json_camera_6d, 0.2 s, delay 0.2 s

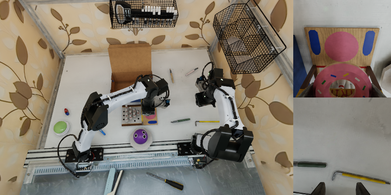R 299 27 841, -3 32 95, 97 -20 10, 40. L 5 67 873, -3 47 88, 5 88 -47, 70. Camera 889, -1 -48 -88
{"right": {"position": [0.299, 0.027, 0.841], "rotation": [-0.224, -0.927, 0.302, 0.974, -0.204, 0.098], "gripper": 0.040}, "left": {"position": [0.005, 0.067, 0.873], "rotation": [0.998, -0.031, 0.045, 0.048, 0.881, -0.471], "gripper": 0.070}}

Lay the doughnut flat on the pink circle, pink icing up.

{"right": {"position": [0.299, 0.027, 0.841], "rotation": [-0.224, -0.927, 0.300, 0.974, -0.204, 0.098], "gripper": 0.040}, "left": {"position": [0.023, 0.082, 0.903], "rotation": [0.999, -0.033, 0.006, 0.032, 0.877, -0.479], "gripper": 0.065}}
